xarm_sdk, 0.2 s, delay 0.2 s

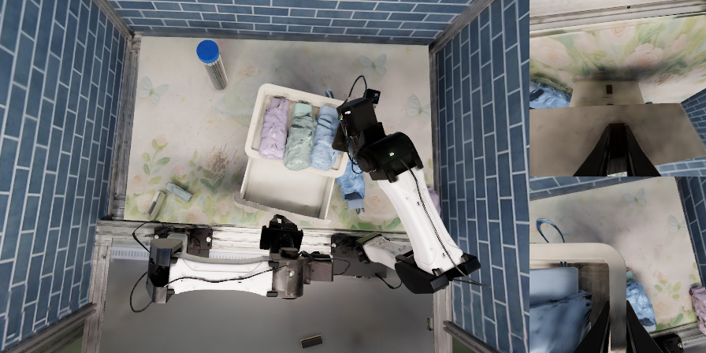R 324 -190 257, 45 -10 -89, -20 -98 1, 17. L 87 -13 202, 54 4 -84, 6 99 9, 18. Camera 124 24 926, 11 1 -99, 5 -100 -1
right.set_servo_cartesian([324.3, -190.3, 256.9, 179.1, -27.3, -11.2])
right.set_gripper_position(156)
left.set_servo_cartesian([87.2, -13.4, 202.1, 174.2, 32.4, 173.6])
left.set_gripper_position(169)

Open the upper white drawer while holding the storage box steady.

right.set_servo_cartesian([321.8, -189.1, 256.9, 179.9, -27.0, -11.1])
right.set_gripper_position(372)
left.set_servo_cartesian([81.6, -11.3, 204.1, 174.7, 32.5, 173.9])
left.set_gripper_position(125)
